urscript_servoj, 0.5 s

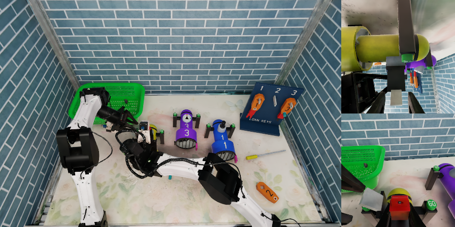R joints 63 138 105 1 64 29, 394 144 136, 97 -8 -24, -8 -100 0, 23. L joints 5 126 114 -86 50 -77, 408 203 158, -4 -76 -64, 100 -8 4, 30. Camera -106 45 886, 63 0 -78, -1 -100 0
servoj([1.1073, 2.4003, 1.8363, 0.0096, 1.1215, 0.5068]) # right
rq_move(192) # right
servoj([0.0832, 2.1989, 1.9931, -1.4986, 0.8674, -1.3479]) # left
rq_move(174) # left

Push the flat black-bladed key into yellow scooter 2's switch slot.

servoj([1.1077, 2.4003, 1.8315, 0.0211, 1.1251, 0.5068]) # right
rq_move(255) # right
servoj([0.0644, 2.1190, 2.0168, -1.5736, 0.6792, -1.1821]) # left
